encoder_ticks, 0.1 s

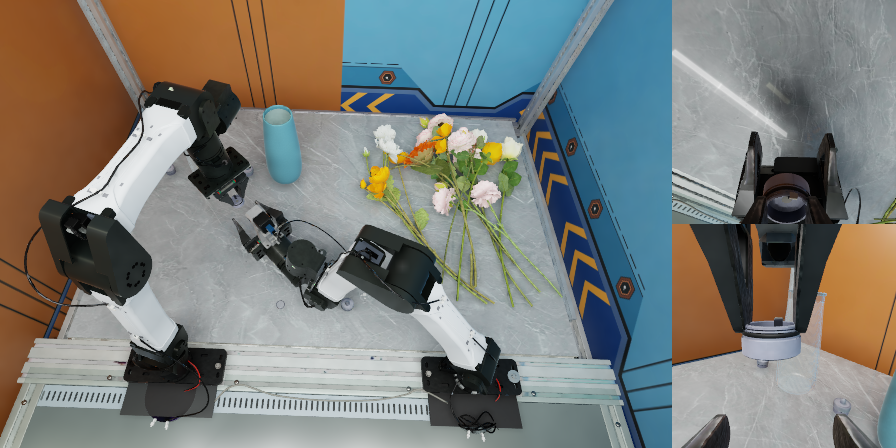R joints 63 134 62 82 18 -9, 297 180 127, 69 71 16, 70 -71 11, 59. L joints -16 99 100 -88 8 -61, 297 195 193, 0 -14 -99, 71 -70 10, 22. Camera -139 -12 837, 51 0 -86, 3 -100 2
2769,3568,2750,2978,2250,1943,59,1862,3177,3183,1043,2136,1350,22

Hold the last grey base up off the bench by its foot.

2771,3569,2752,2969,2245,1949,60,1862,3177,3183,1044,2136,1350,9
